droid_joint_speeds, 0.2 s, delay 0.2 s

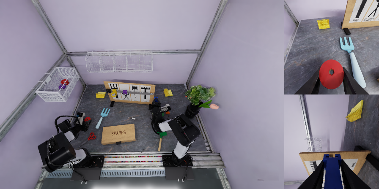R joints 31 98 31 63 37 91, 411 -182 160, 99 -12 -6, -6 -1 -100, 38. L joints 40 76 18 12 44 36, 287 383 63, 83 -22 -51, -26 -97 0, 47. Camera -120 -66 886, 63 0 -77, -1 -100 -1

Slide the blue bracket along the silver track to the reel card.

[0.01, 0.01, -0.01, 0.04, 0.02, 0.00, 0.67, 0.00, 0.00, 0.00, 0.00, 0.00, 0.00, 0.56]
